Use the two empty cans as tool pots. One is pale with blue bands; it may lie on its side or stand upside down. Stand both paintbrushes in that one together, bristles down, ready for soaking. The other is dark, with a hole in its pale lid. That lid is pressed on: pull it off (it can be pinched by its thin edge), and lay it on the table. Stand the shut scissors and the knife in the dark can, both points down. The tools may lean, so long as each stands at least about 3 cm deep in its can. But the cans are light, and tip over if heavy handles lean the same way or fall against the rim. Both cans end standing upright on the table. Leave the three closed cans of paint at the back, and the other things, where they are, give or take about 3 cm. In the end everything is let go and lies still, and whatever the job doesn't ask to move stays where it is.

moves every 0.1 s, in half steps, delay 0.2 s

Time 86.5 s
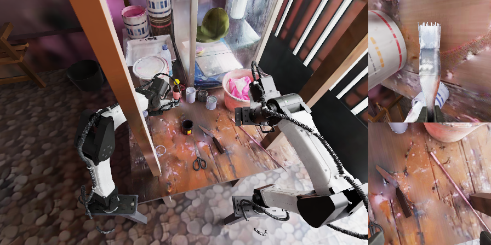C556 R562646352502588548600498498093 L461677395485583553504555416006

L447446523493520556500
L447444521491520554500
L446444519491520554500
L446444517489520555500
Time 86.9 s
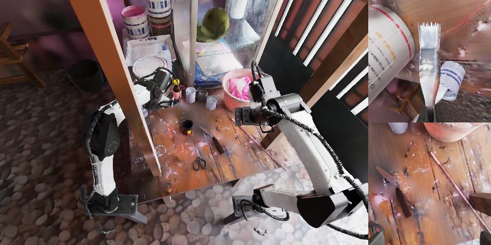C556 R562646352502588548600498498093 L456670398472582551478546414006

L445444513487520555500
L447444511485520555500
L444444507485520555500
L444444503483520556500
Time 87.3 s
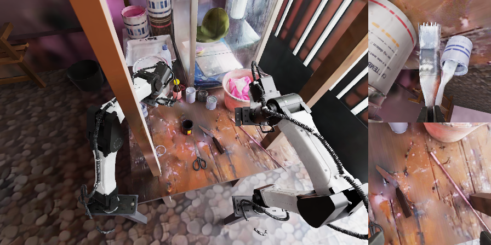C556 R562646352502588548600498498093 L452664399462579548459532415006

L443444502481520556500
L448452503484518551500
L449462501486514547500
L456478501490510538500
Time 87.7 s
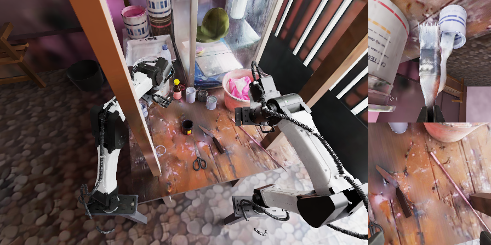C556 R562646352502588548600498498093 L448658399453576546445516418006

L465488506495506529500
L471488509502502522500
L475490508505498517500
L477490508505496515500
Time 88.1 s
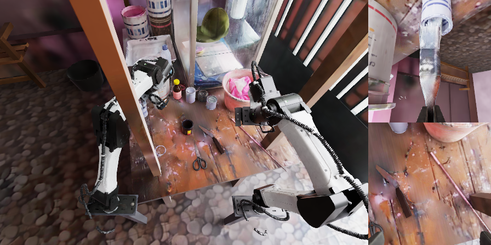C556 R562646352502588548600498498093 L446657398448573544439504421006

L477492508506496513500
L479492510506496513500
L479490510506496513500
L482490511508496511500
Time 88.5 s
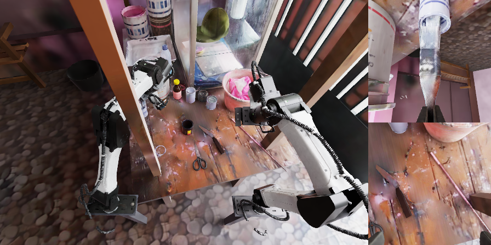C556 R562646352502588548600498498093 L445658398447573543438502421006

L487492508505496507500
L493496507505498503500
L499498506
L503498506
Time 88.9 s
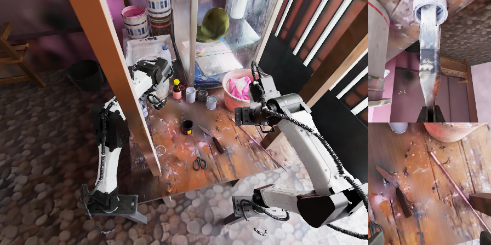C556 R562646352502588548600498498093 L442657399443569544440500420006

L503500504
hold
hold
hold
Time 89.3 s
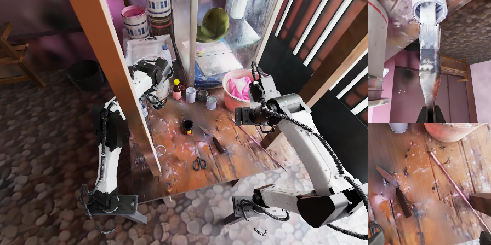C556 R562646352502588548600498498093 L442656399442569544440501420006

hold
hold
hold
hold
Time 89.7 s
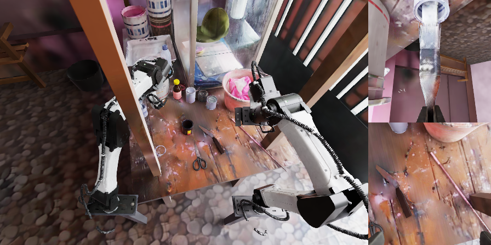C556 R562646352502588548600498498093 L442657399442569544440501420006

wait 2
L500502498
L500506498
L498512498
L498510500
hold
L498494502506500497500
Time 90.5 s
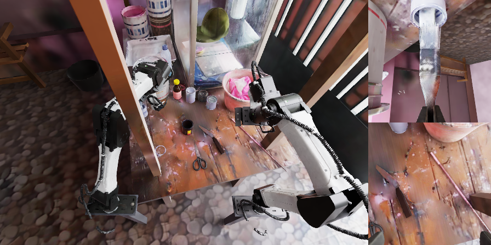C556 R562646352502588548600498498093 L442661399441569542440498420006

L500492502506500497500
L498492500506500497500
L498488498506500497500
L498488498506502497500
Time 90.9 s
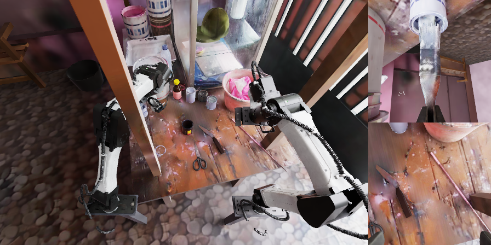C556 R562646352502588548600498498093 L442663399441569542440498420006

L498482498508502497500
L500474498507500495500
L500464500509500494500
L500460500509500494500
